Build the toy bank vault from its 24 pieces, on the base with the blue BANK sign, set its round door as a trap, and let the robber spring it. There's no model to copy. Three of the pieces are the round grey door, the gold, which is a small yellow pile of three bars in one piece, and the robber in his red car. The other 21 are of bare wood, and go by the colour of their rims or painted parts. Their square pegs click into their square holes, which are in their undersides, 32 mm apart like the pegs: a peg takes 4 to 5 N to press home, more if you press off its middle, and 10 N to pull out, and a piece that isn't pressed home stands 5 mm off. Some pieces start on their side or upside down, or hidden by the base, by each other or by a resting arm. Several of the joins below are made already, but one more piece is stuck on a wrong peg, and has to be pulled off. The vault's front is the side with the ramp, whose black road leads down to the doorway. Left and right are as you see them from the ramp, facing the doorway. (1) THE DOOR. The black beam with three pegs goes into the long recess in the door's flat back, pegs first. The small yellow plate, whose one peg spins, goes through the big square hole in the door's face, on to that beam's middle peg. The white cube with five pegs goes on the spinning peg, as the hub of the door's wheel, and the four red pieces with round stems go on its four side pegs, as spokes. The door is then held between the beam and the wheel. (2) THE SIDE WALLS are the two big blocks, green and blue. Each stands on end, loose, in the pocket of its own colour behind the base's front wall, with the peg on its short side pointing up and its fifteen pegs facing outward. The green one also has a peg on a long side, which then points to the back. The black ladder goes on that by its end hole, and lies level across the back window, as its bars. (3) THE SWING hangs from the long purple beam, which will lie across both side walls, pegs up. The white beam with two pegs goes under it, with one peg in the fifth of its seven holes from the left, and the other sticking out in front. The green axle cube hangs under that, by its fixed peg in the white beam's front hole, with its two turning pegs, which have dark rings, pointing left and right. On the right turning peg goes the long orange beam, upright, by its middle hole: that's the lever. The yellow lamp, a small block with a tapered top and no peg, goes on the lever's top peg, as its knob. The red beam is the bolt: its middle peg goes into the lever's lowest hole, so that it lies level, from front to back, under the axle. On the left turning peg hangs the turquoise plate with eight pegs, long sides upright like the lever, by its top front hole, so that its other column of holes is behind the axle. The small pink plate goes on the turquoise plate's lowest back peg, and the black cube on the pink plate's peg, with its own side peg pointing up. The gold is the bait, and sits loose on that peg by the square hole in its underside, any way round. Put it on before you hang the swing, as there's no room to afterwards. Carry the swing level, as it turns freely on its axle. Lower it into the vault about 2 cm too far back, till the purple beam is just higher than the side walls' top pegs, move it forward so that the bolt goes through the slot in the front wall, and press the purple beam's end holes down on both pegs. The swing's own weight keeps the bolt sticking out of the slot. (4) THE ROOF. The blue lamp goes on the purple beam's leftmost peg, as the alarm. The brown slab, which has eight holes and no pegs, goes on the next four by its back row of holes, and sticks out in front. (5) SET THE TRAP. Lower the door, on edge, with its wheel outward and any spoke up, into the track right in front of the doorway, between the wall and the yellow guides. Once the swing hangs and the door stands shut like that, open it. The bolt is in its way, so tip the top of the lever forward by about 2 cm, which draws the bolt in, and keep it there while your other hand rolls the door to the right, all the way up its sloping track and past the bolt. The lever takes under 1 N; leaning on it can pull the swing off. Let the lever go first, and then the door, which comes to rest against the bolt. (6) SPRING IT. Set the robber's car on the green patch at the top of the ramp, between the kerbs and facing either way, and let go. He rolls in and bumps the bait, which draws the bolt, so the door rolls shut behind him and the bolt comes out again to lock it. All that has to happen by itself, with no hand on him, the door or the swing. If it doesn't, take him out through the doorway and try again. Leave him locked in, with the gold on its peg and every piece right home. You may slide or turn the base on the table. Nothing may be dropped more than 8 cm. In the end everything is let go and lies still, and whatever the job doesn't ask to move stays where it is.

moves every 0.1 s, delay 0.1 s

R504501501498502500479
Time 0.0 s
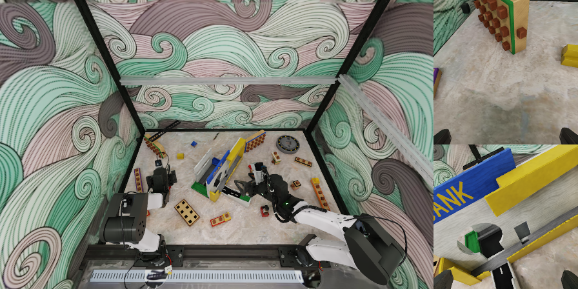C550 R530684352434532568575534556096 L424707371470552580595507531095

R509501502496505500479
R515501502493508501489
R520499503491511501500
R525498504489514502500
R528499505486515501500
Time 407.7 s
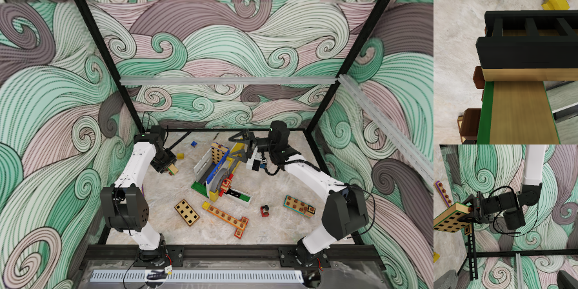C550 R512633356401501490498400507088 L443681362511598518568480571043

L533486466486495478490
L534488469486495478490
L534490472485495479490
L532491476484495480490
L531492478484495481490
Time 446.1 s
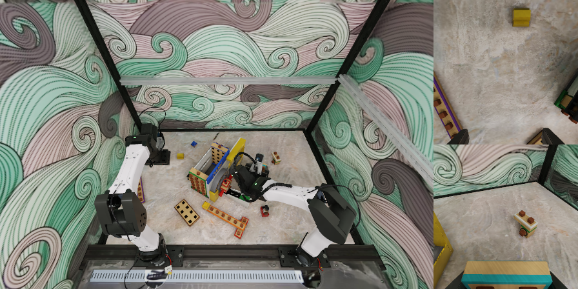C550 R555682368546529584588492454063 L433676368501594533600498501063

R500486496512505505490
R500486498511505504490
R501487499510504504490
R501487500509504503490
R501487500508504503490
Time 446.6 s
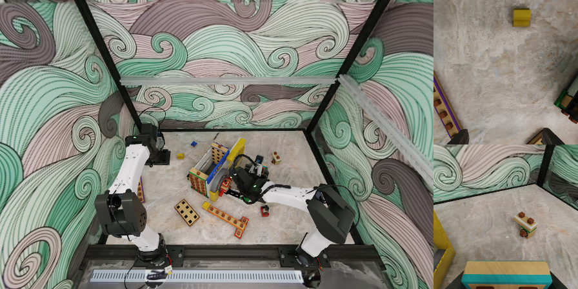C550 R555682367547527584588495452063 L433676368501594533600498501063

R501487500508504503490
R501487500508504503490
R500487500508504503490
R501486500508503503490
R500486500508503503490
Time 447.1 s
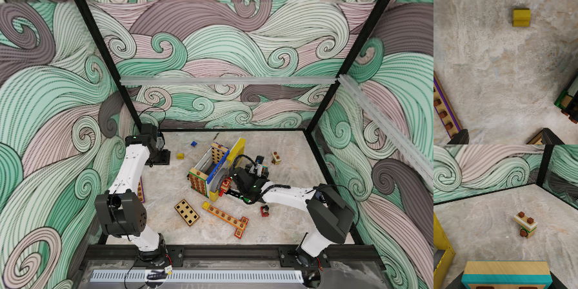C550 R555682367547527584588496452063 L433676368501594533600498501063

R500486500508503502490
R501486500508503502490
R501486500507503502490
R501487499507503502490
R501487499507503502490
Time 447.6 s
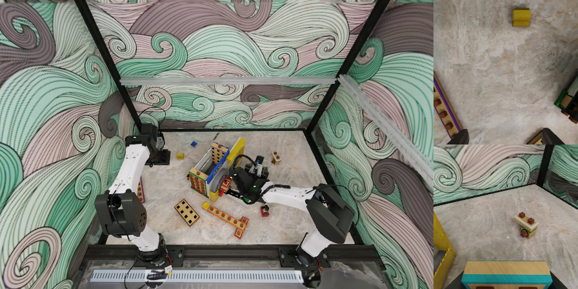C550 R554682367547526584588497452063 L433676368501594533600498501063

R501492499507503502490
R501497499507503502490
R501501500506503502490
R500504500506503503490
R500503500507503503490
R500503500507503504490
R499503501508503504490
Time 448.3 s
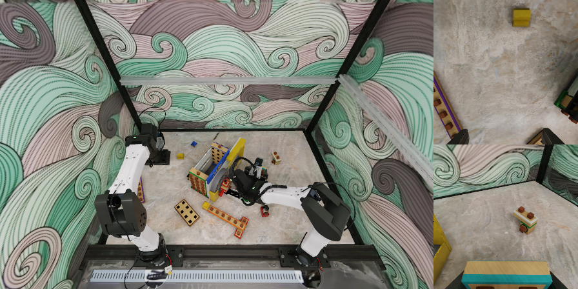C550 R555687367548527584587494452063 L433676368501594533600498501063

R498501501508503505490
R499500501508503505490
R499497501508503505490
R499497501508503504490
R499497501508503504490
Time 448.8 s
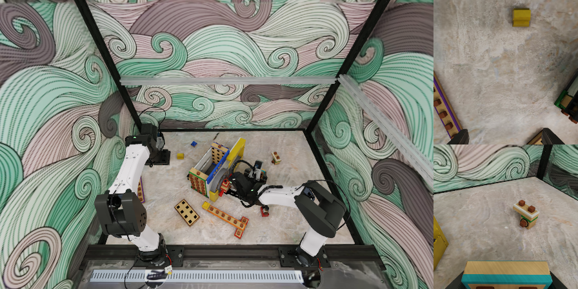C550 R555692367548527583587495451063 L433676368501594533600498501063

R499498501507502504490
R499500500506502503490
R499500500505502503490
R499499500505502502490
R499499500504501502490
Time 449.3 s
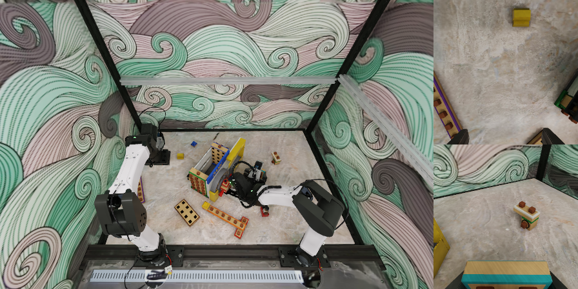C550 R555692367549525584587498450063 L433676368501594533600498501063

R499499500504501502490
R499499499503501502523
R499500499503501502523
R499500499503501502521
R499498499503501502500
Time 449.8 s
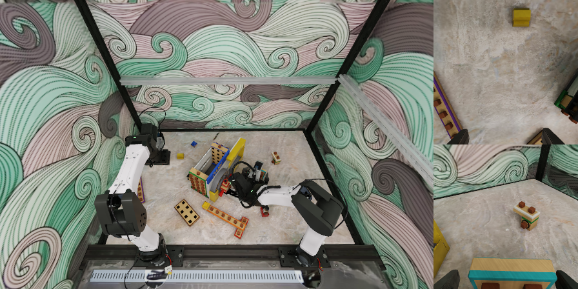C550 R555692367549524584586498450085 L433676368501594533600498501063

R499497499503501503500
R499496499503501503500
R499496499503501503500
R499496500503500503500
R498496500504500502500
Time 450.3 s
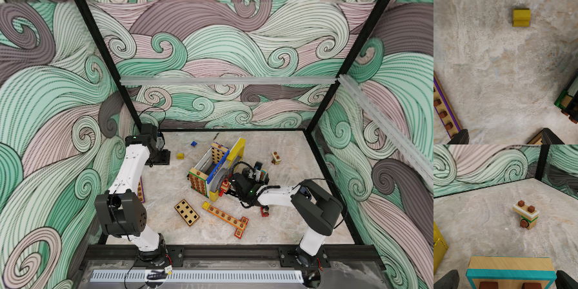C550 R555693367549525583586498450085 L433676368501594533600499501063

R498496500504500503500
R498495500504501503500
R498494500504501503500
R498494500504501503500
R498494500503501502500
R498494500503501502500
R498494501504501503500
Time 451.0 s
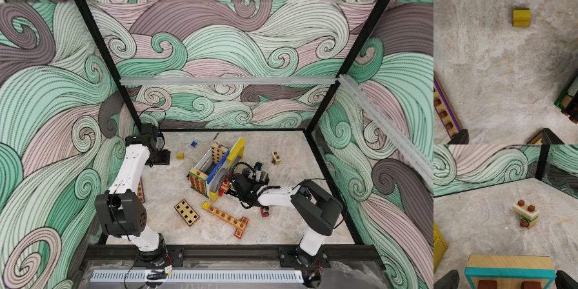C550 R555693367549525583586497450085 L433676368501594533600499501063

R497494501504501503500
R497493501504501503500
R497493501504501503500
R495491496504499503500 L502504506502500500520
R493489490503498503500 L503508512503500500520
R491485482503497503500 L504514520506500500510
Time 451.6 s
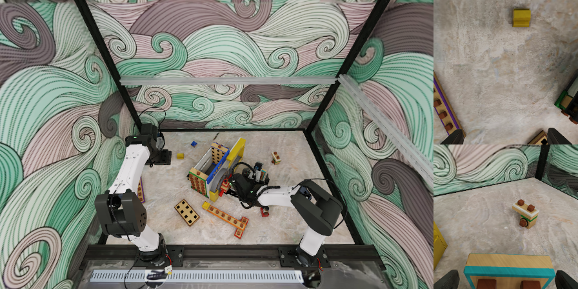C550 R554693366549525584587496451085 L433677368501594534600499501082

R491480476503496503500 L504518526508500501500
R493476472503496504500 L506524533510500501500
R495476470503497504500 L508527539512500501500
R497481473503499503500 L509530544514500501500
R498484477503501502500 L510532545515499500500
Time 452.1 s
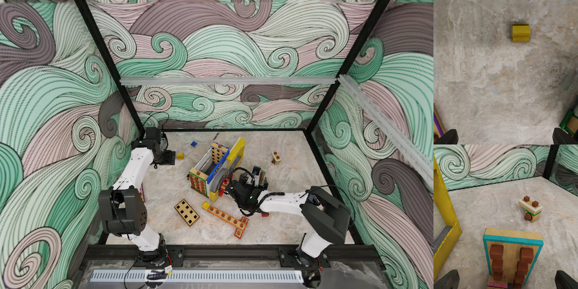C550 R550690356541528587591496458085 L435685377500590543600500500082

R499485485504504502500 L511529544517499500500
R498485491505506503500 L512526543518499500500
R499489495505507501500 L511522540518499500500
R500494496504507499500 L511519537518499499500
R501494497505506498500 L510516533516499499500
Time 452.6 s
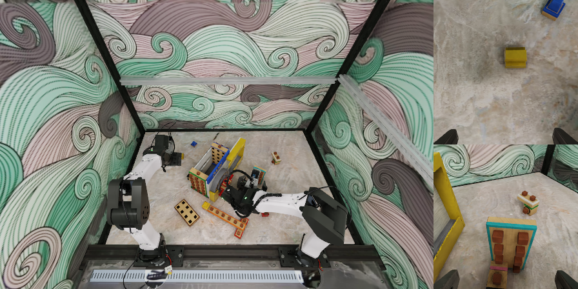C550 R548689353543530585589497455085 L438696386500583555600500500082

R500492497505505499500 L510514529515499499500
R499490498506504499500 L510513527514499499500
R498490499506504499500 L509513524512499499500
R499489499506503499500 L507513522510499499500
R500489500506502499500 L505512521507499499500
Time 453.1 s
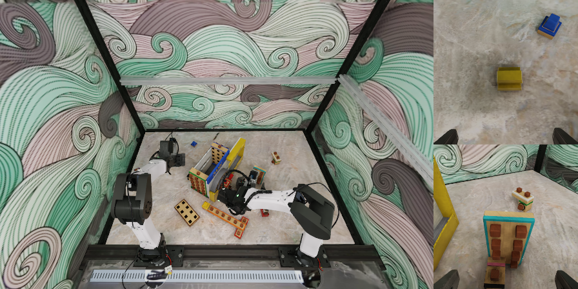C550 R547690352549530582586495450085 L441703394501574567600499500082

R500488499506500499500 L504511518506499499500
R499488500506500499500 L504509514504500499500
R498488501506500499500 L504508513503500499500
R498488501506500499500 L504508512
R498488501506499500500 L504510512
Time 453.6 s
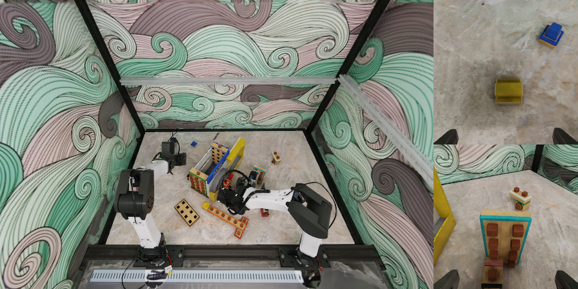C550 R548690352550530581586495449085 L441705397501572570600499500082

R498488501506499500500 L504510513
R498488501506499500500 L504506514
R498488501506499500500 L504502513
R498488501506499500500 L504499513503500499500
R498488501506499500500 L504497513504500499500
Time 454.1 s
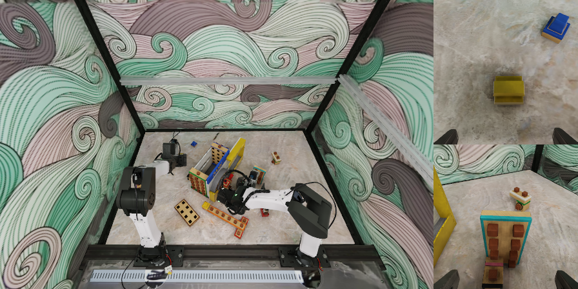C550 R547690352550530581586495449085 L441709398501573568600499500082

R498488501506499499500 L504498512503500499500
R498488501506499499500 L504499511503500499500
R499489501505500500500 L504499511
R499491501505500500500 L504499510
R499491500505500500500 L504499510
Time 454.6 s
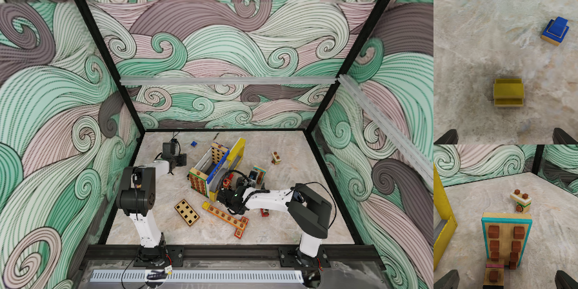C550 R547690352550528582586495449085 L441708398501572569600499500082

R499491500504500500500 L504499510
R499491500504500500500 L504499510
R499492501504500500500 L504499510
R499492501504500500500 L504500510
R498492501504500500500 L503500509
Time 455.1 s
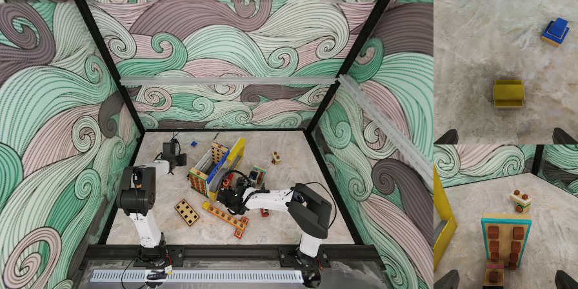C550 R547689352550528582586496449085 L442708399501572569600499500082

R498492501504499500500 L503499506
R498492501504499500500 L502499504
R498492501504500500500 L502498504
R499492500504500500500 L502499504
R499492500504500500500 L502499504
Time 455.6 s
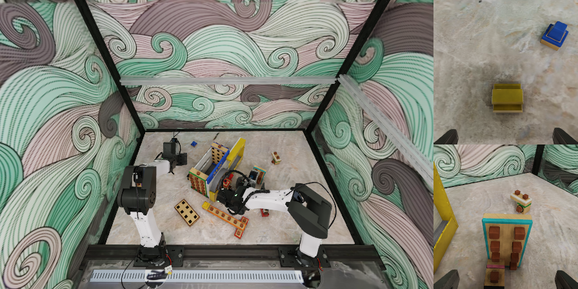C550 R547689352550528582586496449085 L442708400501571570600499500082

R499492500504500500500 L502499504
R499492500503500500500 L502499504
R499492500503499499500 L502499503
R499492501503499499500 L502500502
R499492501504500500500
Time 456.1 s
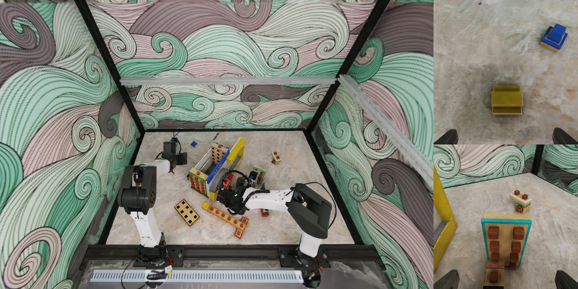C550 R547689352550528582586496449085 L442708401501571570600498500082

R499492500504500500500
R499492500504500500500
R499492500504500500500 L501505504
R499492501504500500500 L501508508
R499492501504499500500 L501511510
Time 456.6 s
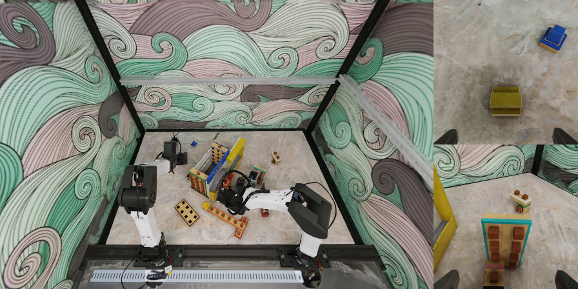C550 R547689352550528582586496449085 L442709402501571570600498500082

R499492501503499500500 L501511511
R499492501504500500500 L501509512
R499492500504500500500 L501508512
R500492500504500500500 L500507511
R499492500503500500500 L500504507
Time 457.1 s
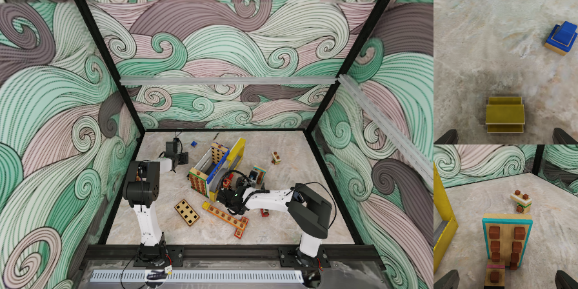C550 R547690352550527582586496449085 L443714406501571570600498500082

R499492500503500499500 L499503506
R499492500503500500500 L499503506
R499492500504500500500 L499504507
R499492501504500500500 L499505506
R498492501504500500500 L498505505
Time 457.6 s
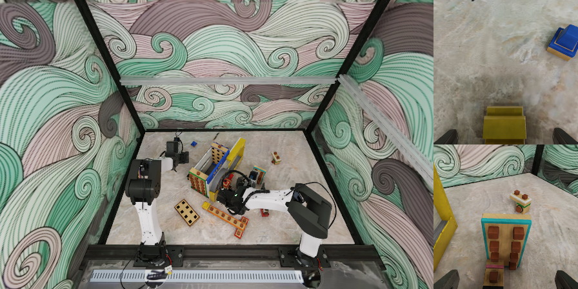C550 R547689352550527582586496449085 L443716408501571570600498500082

R498492501504500500500 L498504504
R498492501504500500500 L498503504
R499492501503499500500 L498501502
R498492501503499500500 L498501501
R498492501504500500500
